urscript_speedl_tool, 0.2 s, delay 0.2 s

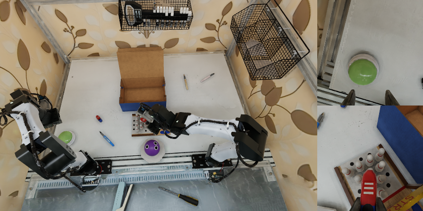R -63 779 328, -60 72 34, 46 -3 89, 17. L -507 744 310, -7 99 16, 92 0 39, 38. Camera 889, -1 88 48, 100 1 0

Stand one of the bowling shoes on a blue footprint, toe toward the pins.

speedl(in_tool([-0.109, 0.028, -0.091, 0.30, -0.01, -0.31]), a=5) # right
rq_move(227) # right
speedl(in_tool([0.000, 0.000, 0.000, 0.00, 0.00, 0.00]), a=5) # left
rq_move(150) # left
